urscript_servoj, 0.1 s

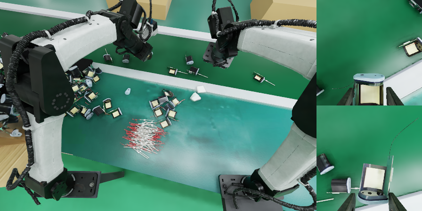R joints 15 117 90 -39 20 38, 477 -243 97, 45 -23 -86, -46 -89 0, 41. L joints -24 135 117 -43 8 14, 515 58 92, 38 -32 -87, -64 -77 0, 41. Camera 55 -5 557, 41 1 -91, 1 -100 -1
servoj([0.2649, 2.0434, 1.5711, -0.6887, 0.3508, 0.6654]) # right
rq_move(143) # right
servoj([-0.4139, 2.3513, 2.0401, -0.7561, 0.1439, 0.2479]) # left
rq_move(145) # left

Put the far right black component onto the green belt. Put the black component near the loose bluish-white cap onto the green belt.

servoj([0.2401, 2.2315, 1.7725, -0.7165, 0.2970, 0.5812]) # right
rq_move(158) # right
servoj([-0.3904, 2.4868, 2.1801, -0.7883, 0.0621, 0.1179]) # left
rq_move(158) # left
